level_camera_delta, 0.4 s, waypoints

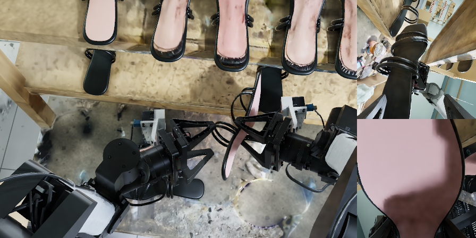R 128 740 242, -85 30 44, 18 94 -30, 59. L 55 700 210, 89 15 43, -1 -93 36, 80. Camera 1069, 0 94 34, 100 0 0

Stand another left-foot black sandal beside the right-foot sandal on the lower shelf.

R500474508495505515460 L498500499501499500501
